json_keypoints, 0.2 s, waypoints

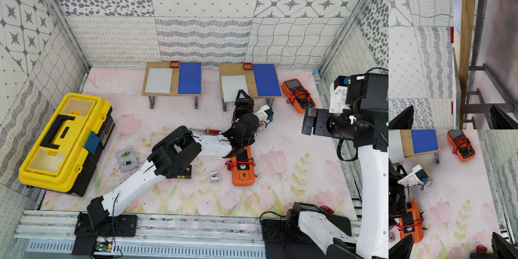R 226 -334 313, 56 -9 -82, -15 -99 1, 92. L 465 -152 115, 100 6 -3, -3 -1 -100, 89. Camera -143 -3 863, 53 3 -85, 3 -100 -2
{"right": {"points": [158.9, -323.2, 411.5, 234.5, -278.8, 312.3, 218.2, -389.7, 313.5]}, "left": {"points": [345.2, -158.9, 118.7, 463.4, -152.4, 60.8, 466.5, -151.4, 169.4]}}

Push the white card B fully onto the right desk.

{"right": {"points": [158.8, -323.2, 411.5, 234.5, -278.6, 312.4, 218.1, -389.9, 313.6]}, "left": {"points": [345.2, -159.0, 117.8, 463.3, -151.9, 58.1, 466.6, -151.9, 170.3]}}
